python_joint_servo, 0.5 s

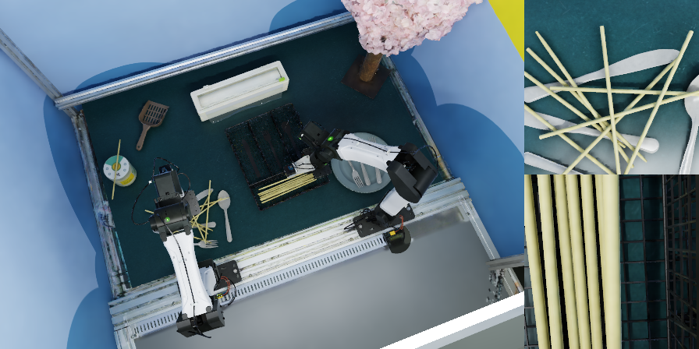R joints 32 91 53 -42 -14 -59, 230 -115 42, 1 30 -95, 100 3 2, 4. L joints -3 61 75 -82 -1 -4, 206 295 242, 38 0 -92, 1 -100 0, 18. Camera -124 168 1364, 28 -10 -95, -33 -94 0
right.servo_j([0.553, 1.593, 0.928, -0.735, -0.243, -1.031])
right.gripper.move(0.004)
left.servo_j([-0.050, 1.057, 1.317, -1.434, -0.012, -0.074])
left.gripper.move(0.018)

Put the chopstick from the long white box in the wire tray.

right.servo_j([0.560, 1.621, 0.915, -0.712, -0.265, -1.050])
right.gripper.move(0.000)
left.servo_j([-0.052, 1.057, 1.321, -1.447, -0.019, -0.081])
left.gripper.move(0.017)
